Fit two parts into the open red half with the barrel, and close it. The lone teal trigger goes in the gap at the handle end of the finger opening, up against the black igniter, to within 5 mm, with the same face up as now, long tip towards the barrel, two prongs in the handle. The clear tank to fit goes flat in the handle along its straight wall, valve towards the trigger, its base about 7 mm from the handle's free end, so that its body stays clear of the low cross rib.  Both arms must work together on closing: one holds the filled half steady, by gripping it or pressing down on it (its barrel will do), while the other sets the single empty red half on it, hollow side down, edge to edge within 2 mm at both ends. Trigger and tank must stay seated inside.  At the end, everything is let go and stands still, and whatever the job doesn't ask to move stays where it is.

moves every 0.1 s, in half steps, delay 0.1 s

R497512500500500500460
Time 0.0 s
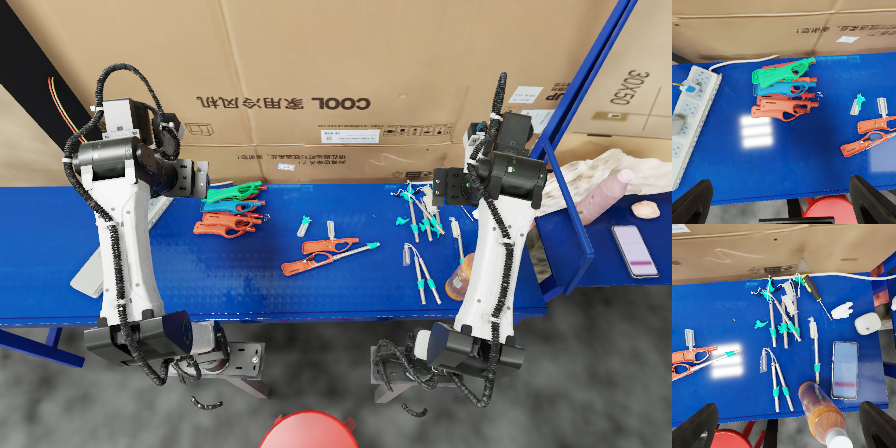C561 R565662361504587549600498495094 L427663365503588547600499497094

R496522501500500500460
R488552501497500500460
R480568502497500500471
R472592503490502500481
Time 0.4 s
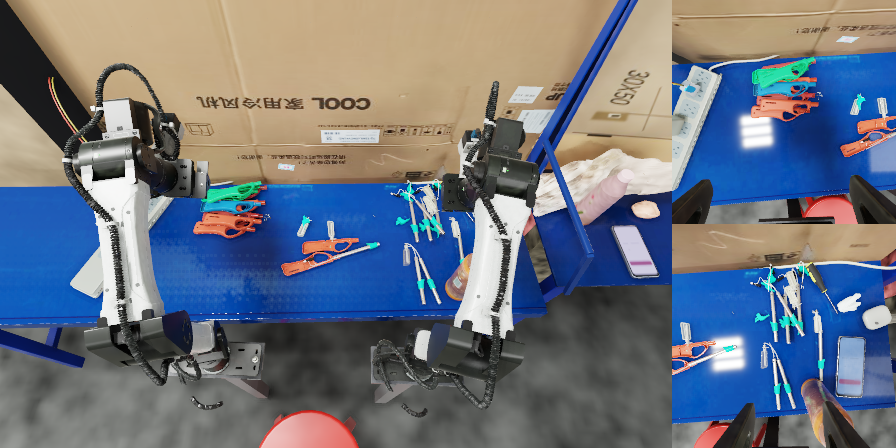C561 R563670361502590544600499496038 L427663365503588547600499497094

R473604507483504500495
R474616512474506499500
R475624513467508499500
R475634513460508499500
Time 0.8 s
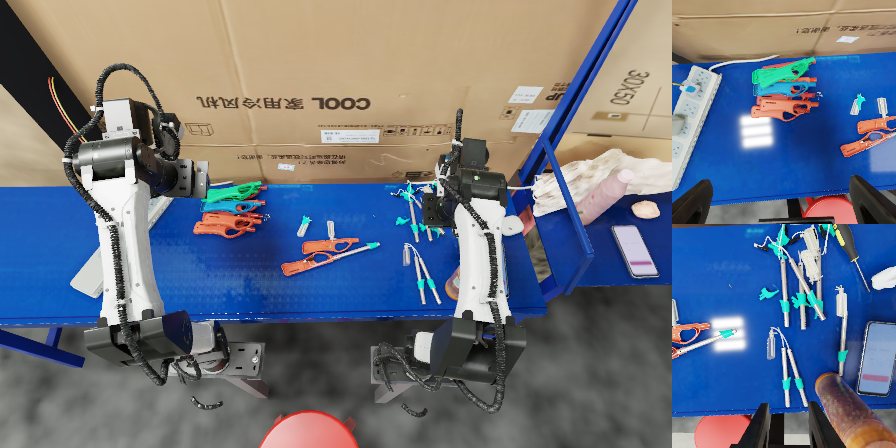C561 R557688359500595530600500499026 L427663365503588547600499497094

R477636509456508500500
R478626504458508500500
R478618501458508500500
R482600498466508500500
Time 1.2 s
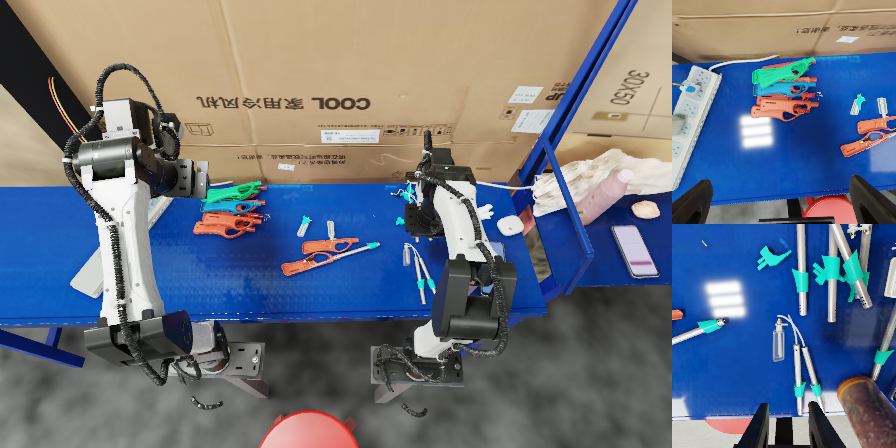C561 R553711361499600505600501498026 L427663365503588547600499497094

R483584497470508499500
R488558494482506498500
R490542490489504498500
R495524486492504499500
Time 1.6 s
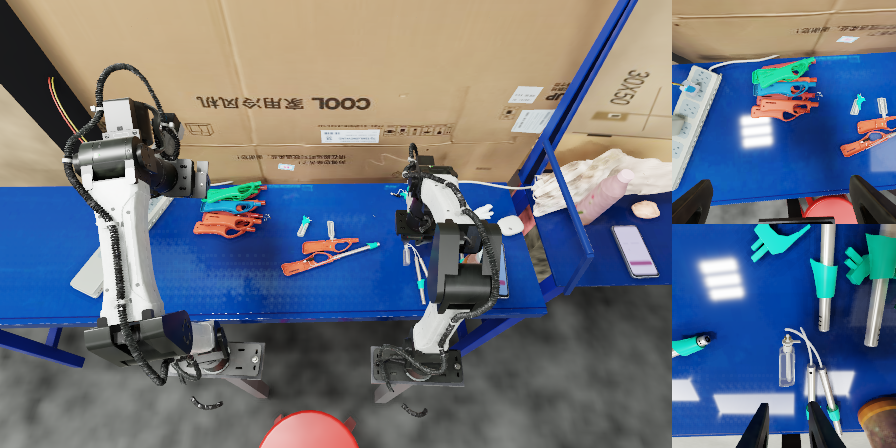C561 R551724362499600493600501496026 L427663365503588547600499497094

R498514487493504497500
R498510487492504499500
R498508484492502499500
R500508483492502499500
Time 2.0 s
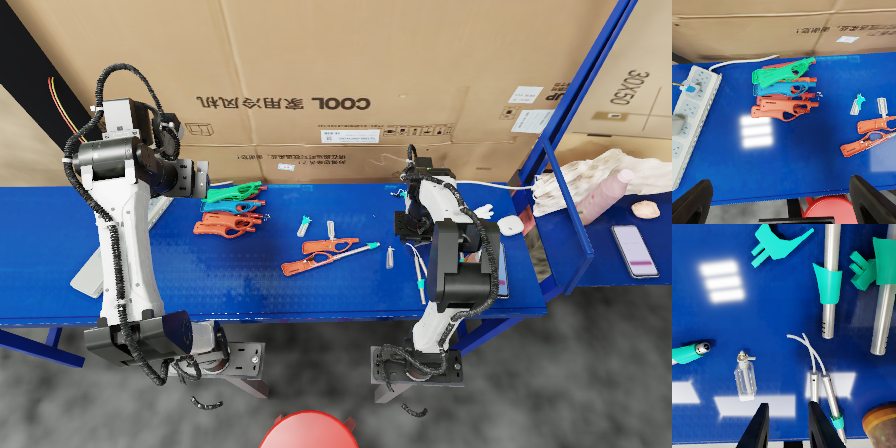C561 R550725363499600494600501495026 L427663365503588547600499497094

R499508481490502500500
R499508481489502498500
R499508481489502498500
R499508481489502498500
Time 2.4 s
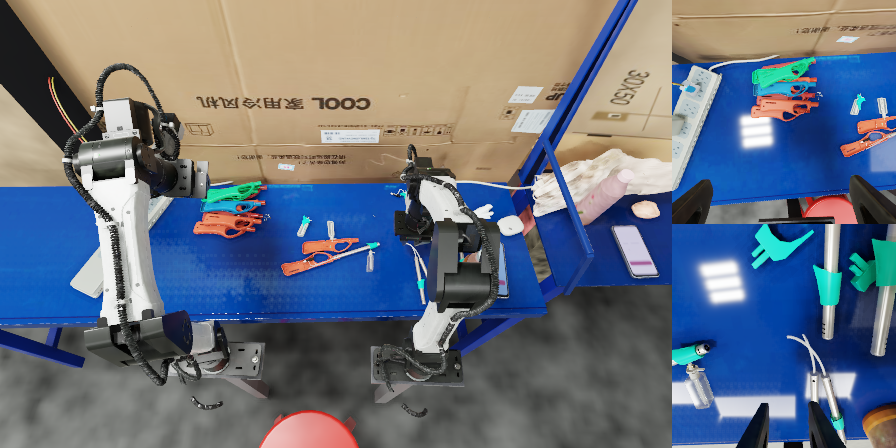C561 R550725363499600494600501495026 L427663365503588547600499497094

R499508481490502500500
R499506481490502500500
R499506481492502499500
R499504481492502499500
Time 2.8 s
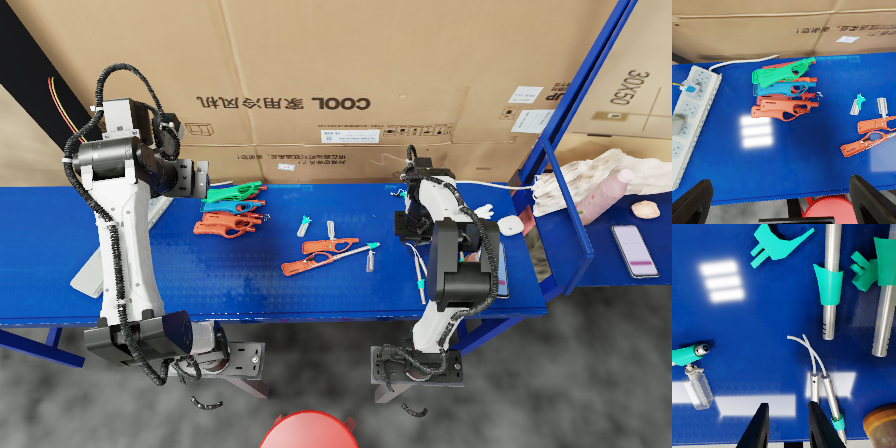C561 R550726362499600494600500495026 L427663365503588547600499497094

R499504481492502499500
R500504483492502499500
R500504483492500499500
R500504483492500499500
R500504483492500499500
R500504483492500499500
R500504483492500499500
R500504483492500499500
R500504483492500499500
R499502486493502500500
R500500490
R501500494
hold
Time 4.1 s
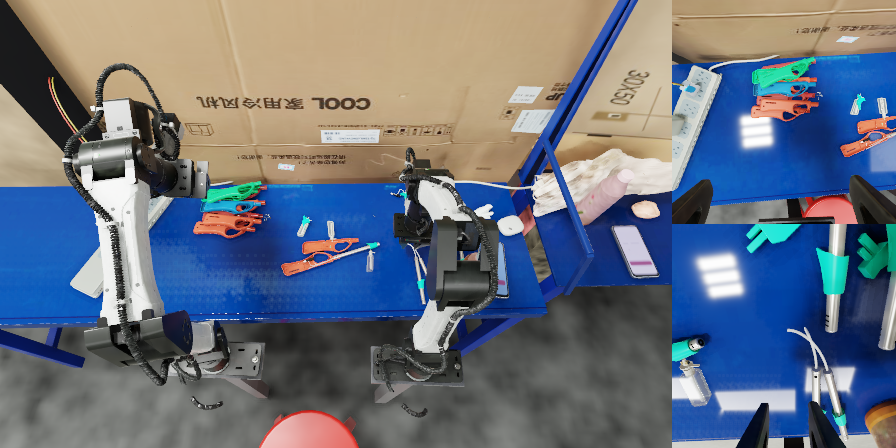C561 R550726361500600491600500495026 L427663365503588547600499497094

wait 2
R492500496
R482500496
R457500492500504500500
R437498491
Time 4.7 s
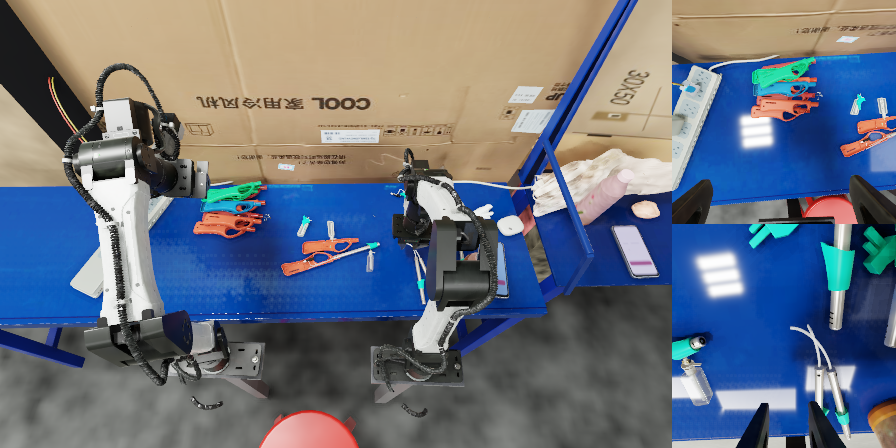C561 R549726360500599490600500494026 L427663365503588547600499497094

R426496490500506500500
R431494493503510500500
R442494495504512502500
R458494496502512503500
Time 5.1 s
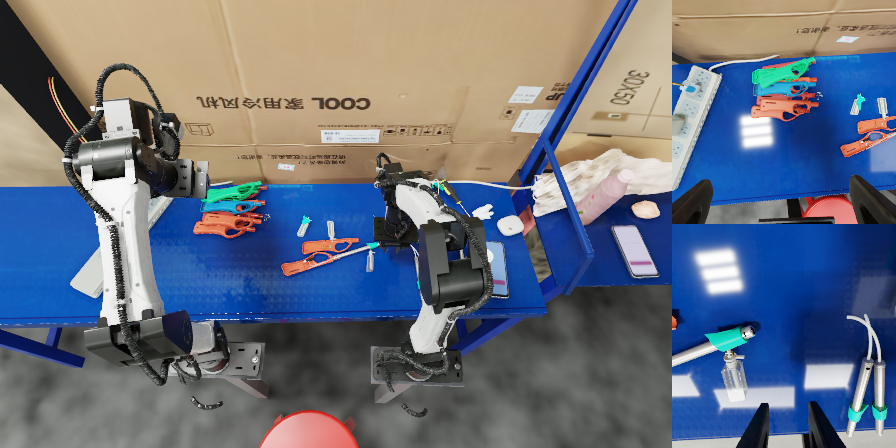C561 R538727358501599489600498495026 L427663365503588547600499497094

R464494499502510503500
R468494501504508505500
R468494501504506505500
R472494503504504505500
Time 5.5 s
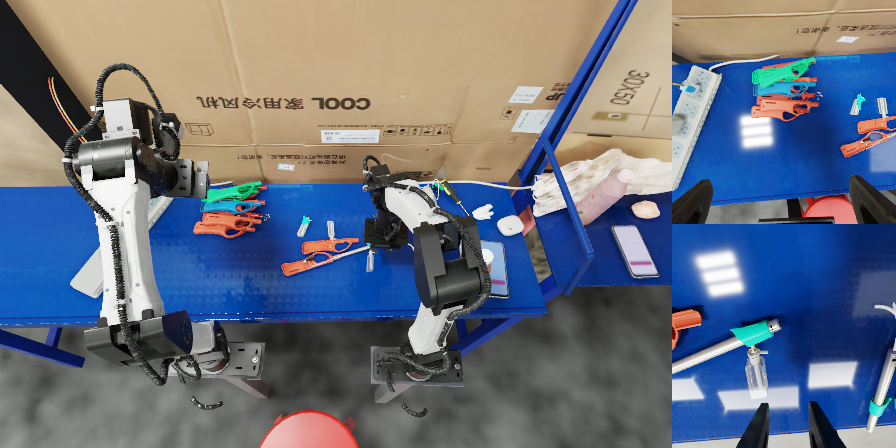C561 R533727357502599489600497492026 L427663365503588547600499497094

R472494503504504505500
R476494505504504505500
R476494505504504505500
R475494506502504506500
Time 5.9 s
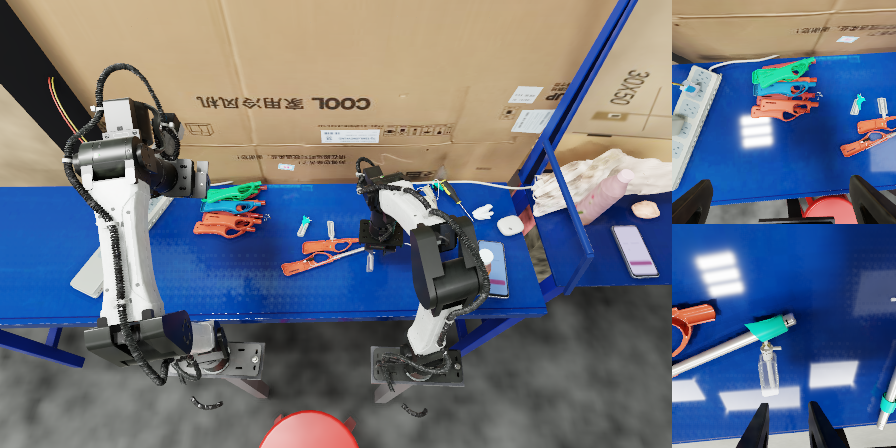C561 R530727356503599489600496491026 L427663365503588547600499497094

R477494506502502506500
R481494508502502506500
R485492511505502506500
R485490511505502506500
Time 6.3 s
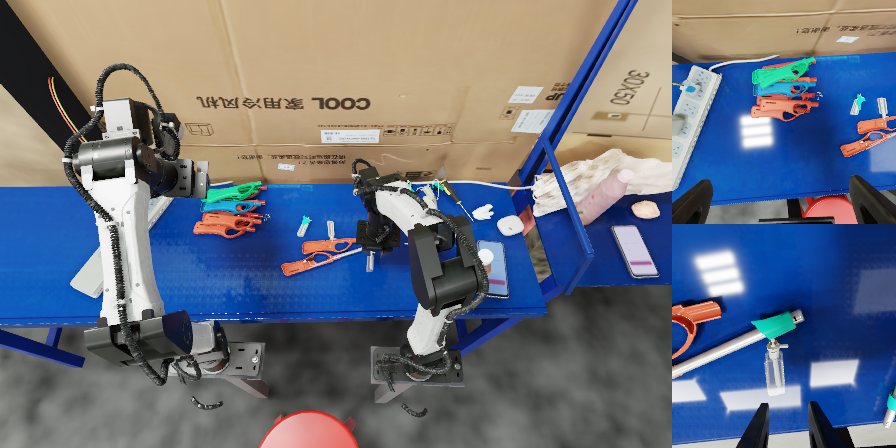C561 R529727356503599489599496490026 L427663365503588547600499497094

R485490511505500506500
R485490511505500506500
R488490511505500506500
R488490511505500506500
R488490511505500506500
R488490511505500506500
R488490511505500506500
R488490511505500506500
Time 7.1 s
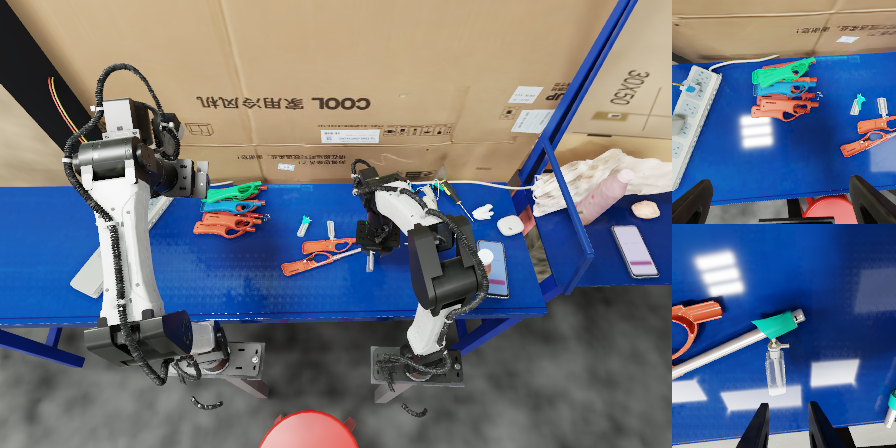C561 R529727356503599488599496490026 L427663365503588547600499497094

R489490513505500506500
R491492511504500505500
R493492510
R494492509
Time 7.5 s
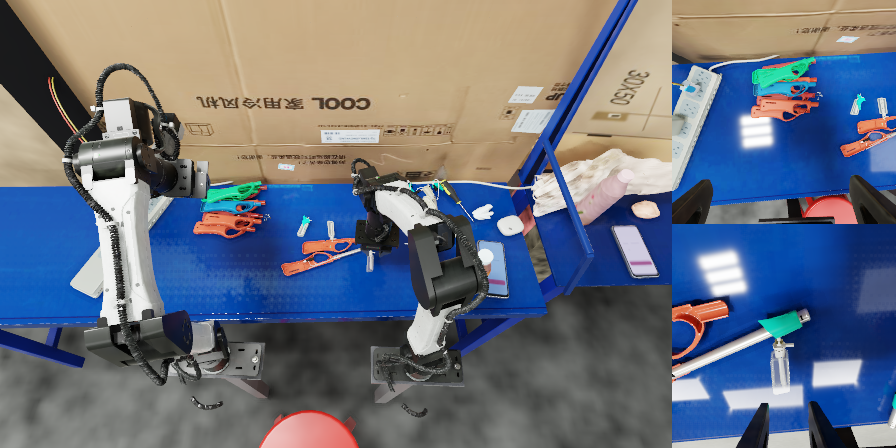C561 R528727356501599489599498490026 L427663365503588547600499497094

R496494508
R496494508
R497494510
R497494510
R497494510
R496494508
R496494508
R497494507
R497496507
R497496507
R496502505
R496508505
R495512504
R495518504
R494524502
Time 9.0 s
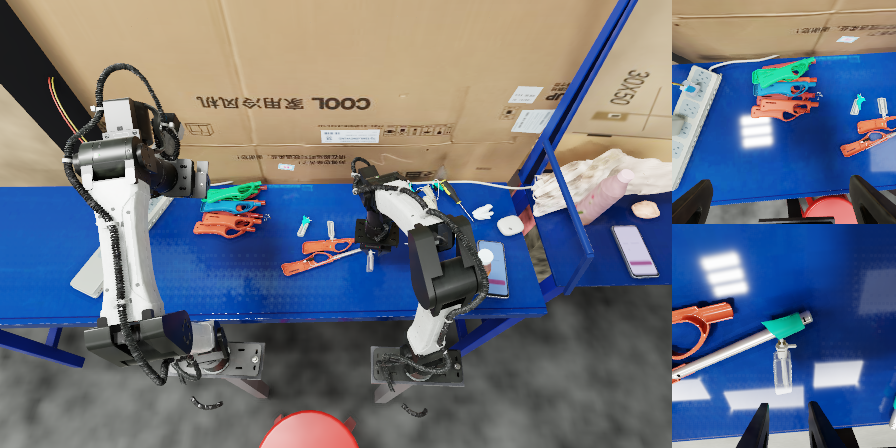C561 R527727356501599489599498490026 L427663365503588547600499497094

R494530499
R495534496
R495534496
R496532498
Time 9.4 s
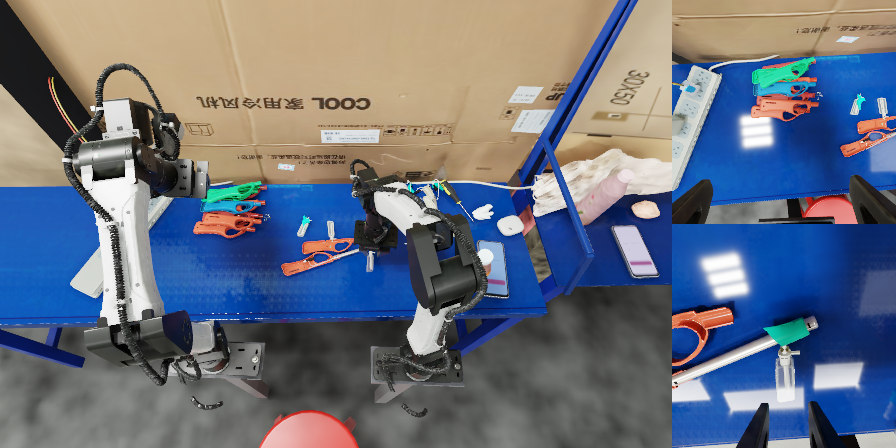C561 R527729356500599490599499490026 L427663365503588547600499497094

R496530498
R496532498
R496532498
R498532497
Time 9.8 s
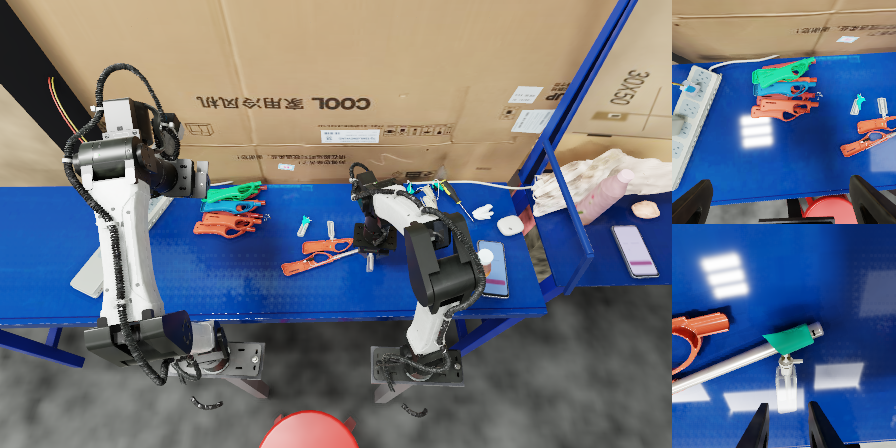C561 R527732356500599490599499490026 L427663365503588547600499497094

R498530497
R498524497
R497520500
R497516500
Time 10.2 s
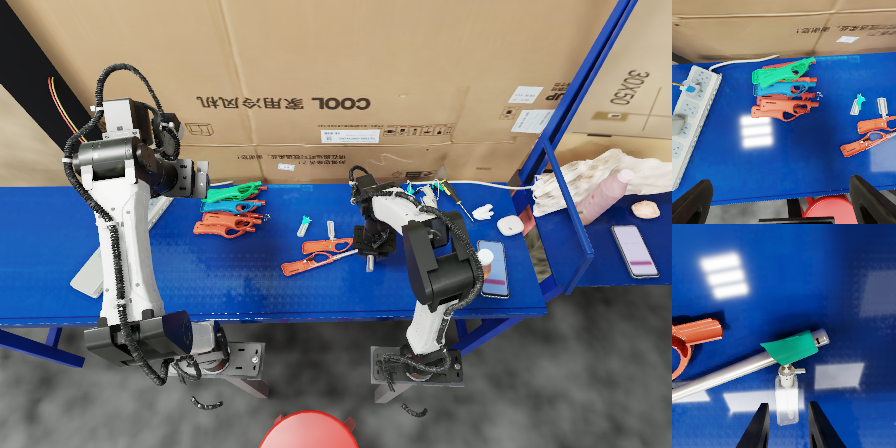C561 R527734356500599490599499490026 L427663365503588547600499497094

R498516497
R498514497
R499514496
R499514496
R499514496
R499514496
R499514496
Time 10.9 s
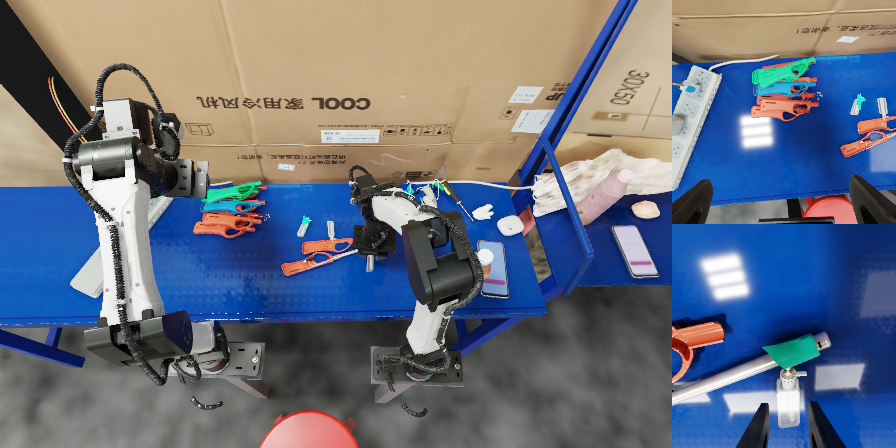C561 R527734356500600490599499490026 L427663365503588547600499497094

R499512496
R499508498
hold
hold
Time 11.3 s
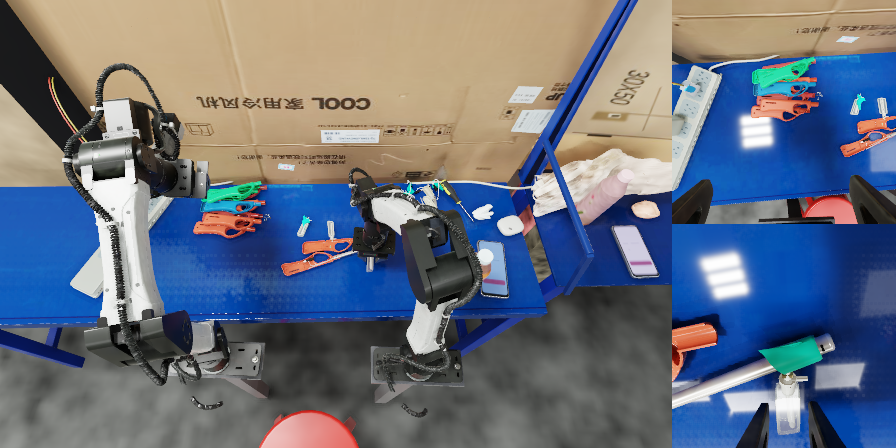C561 R527736356500599490599499490026 L427663365503588547600499497094

hold
hold
hold
hold
R500502500500498500500
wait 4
R500500500500498500495
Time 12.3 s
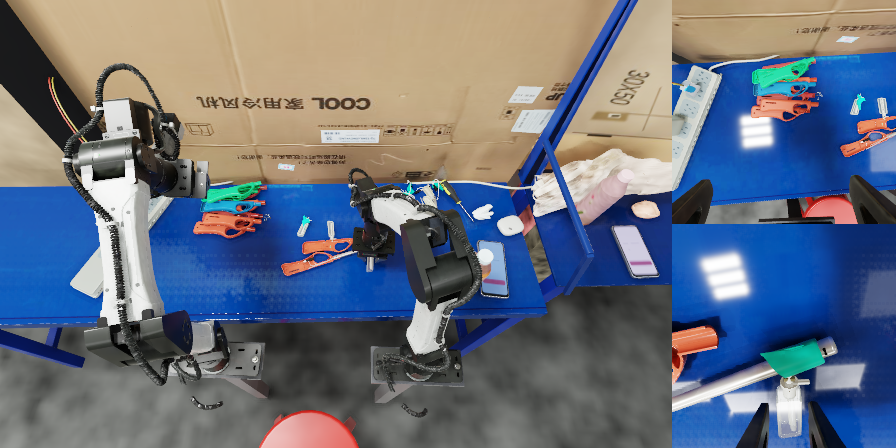C561 R526736356500600490599499490026 L427663365503588547600499497094

R500500500500498500495
R502500499500498500492
R502500499500498500492
R500500500500498500492
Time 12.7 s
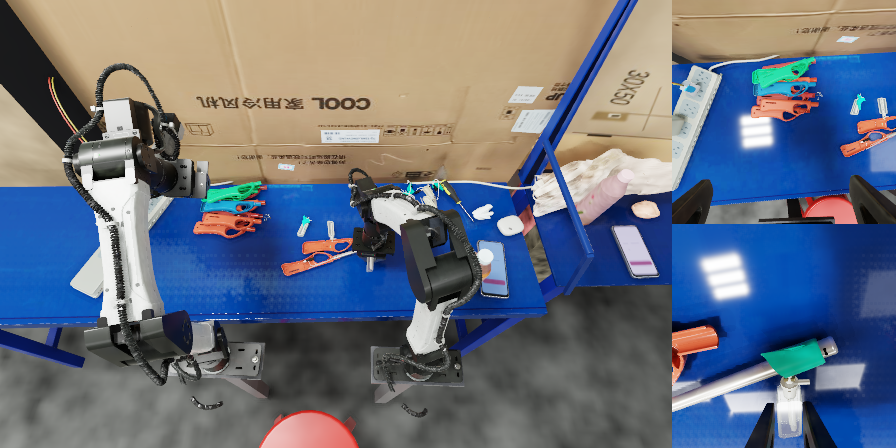C561 R526736356500600490599499490017 L427663365503588547600499497094

R500500500500498500493
R500500500500498500494
R500500500500498500495
R500500500500498500506
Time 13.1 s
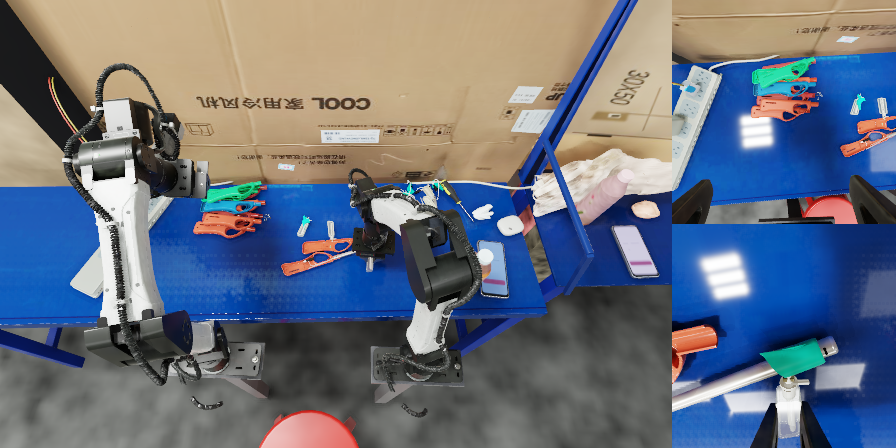C561 R526736356500599490599499490015 L427663365503588547600499497094

hold
hold
R500498497
R501496494
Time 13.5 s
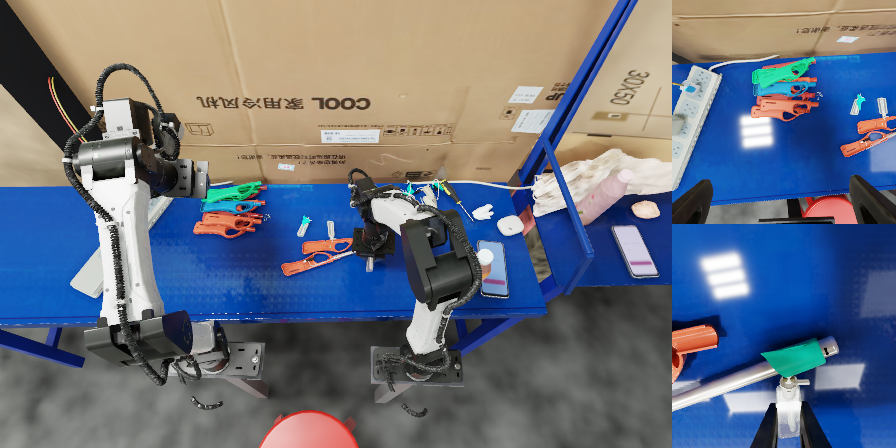C561 R526736356500599490600499490015 L427663365503588547600499497094

R500482493
R500468490
R488432484500504500500
R476396478502510499500
R445386483506534501500
R423396486508560501500
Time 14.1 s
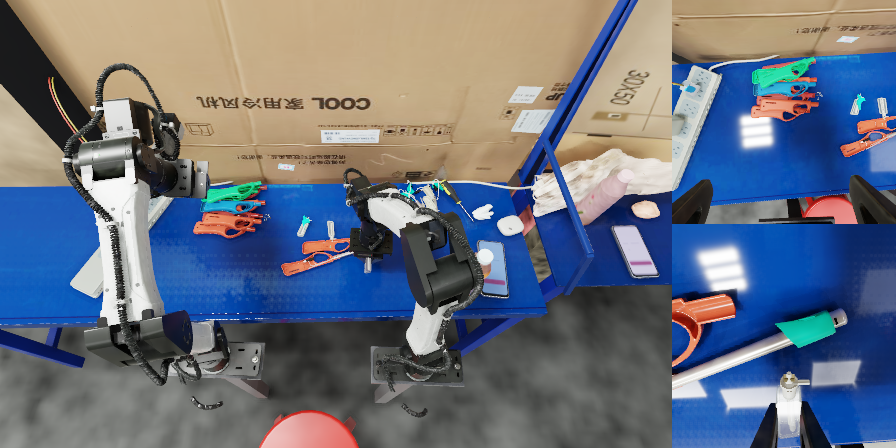C561 R523731354501599489600498491015 L427663365503588547600499497094

R410430481503580500500
R406454479497594500500
R405468488497602500500
R404480493496606501500
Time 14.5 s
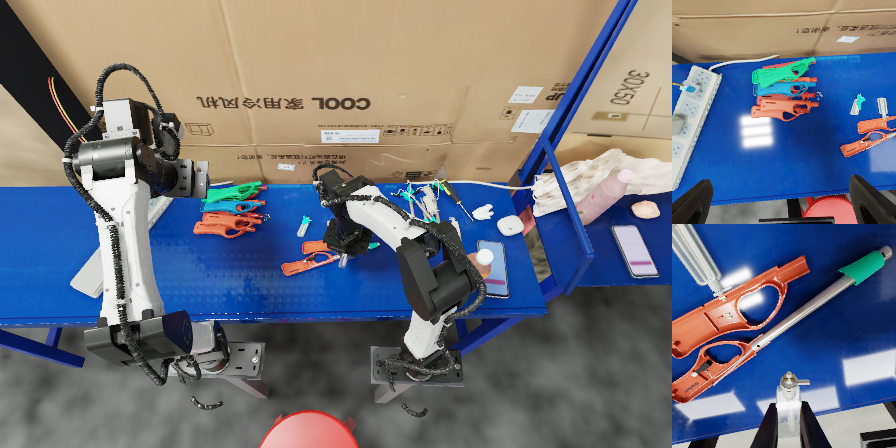C561 R507721352497600494593501463015 L427663365503588547600499497094

R404492493493606500500
R402496497492606503500
R405502502494602505500
R406508506494596505500
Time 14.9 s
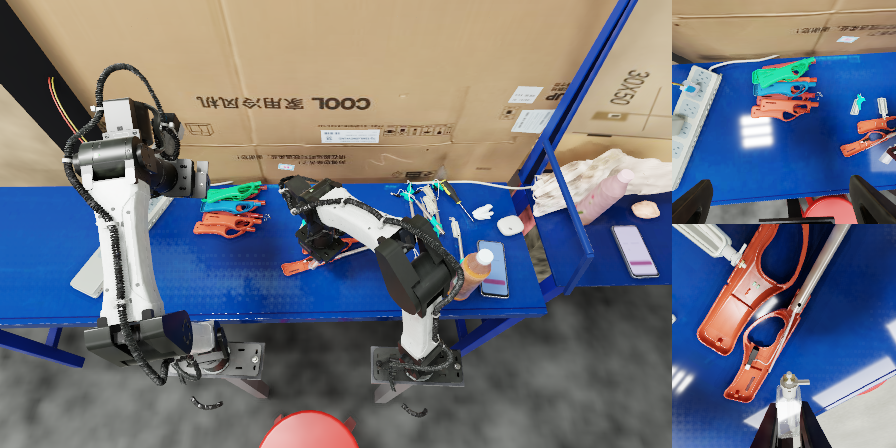C561 R492722349495600492568498427015 L427663365503588547600499497094

R425522510498574504500
R442532512501554504500
R468528513501536504500
R481522514501524504500
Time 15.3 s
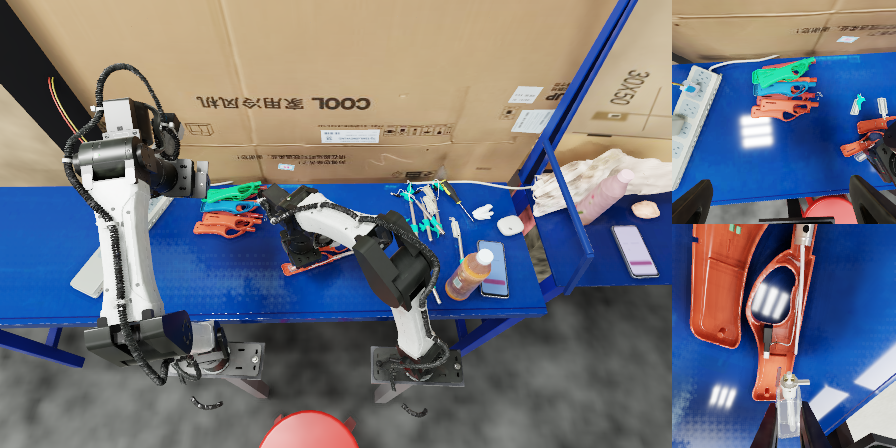C561 R481728348492599492543496410015 L427663365503588547600499497094

R493514510502516503500
R497508507501512502500
R501502504500510500500
R501498504500508500500
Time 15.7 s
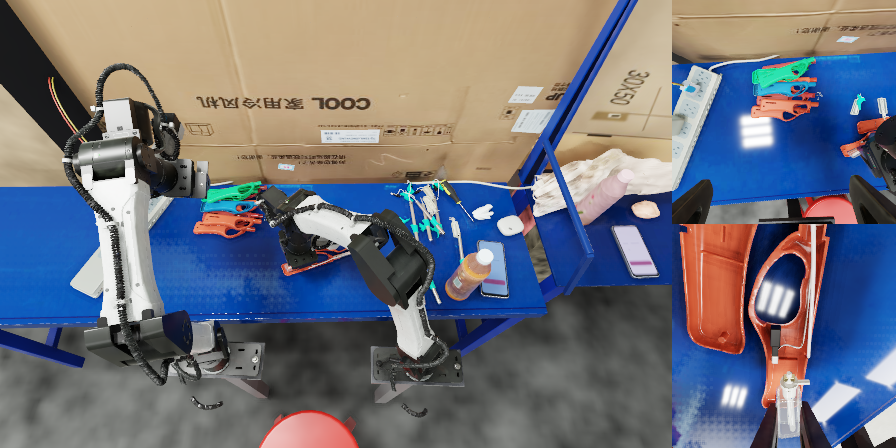C561 R479730349490599494538498408015 L427663365503588547600499497094

R501498504500508500500
R501498504500508500500
R502498503500508500500
R502498503500508500500
R501498502500506500500
R504498502499506498500
R504498502499506498500
R504498502499506498500
R504498502499506498500
R504498502499506498500
R503498500499506498500
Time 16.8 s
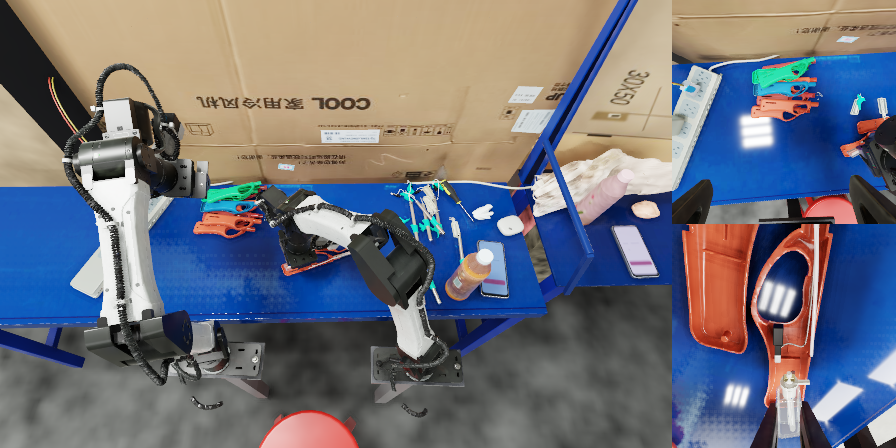C561 R479730350490599494537498407015 L427663365503588547600499497094

hold
hold
hold
hold
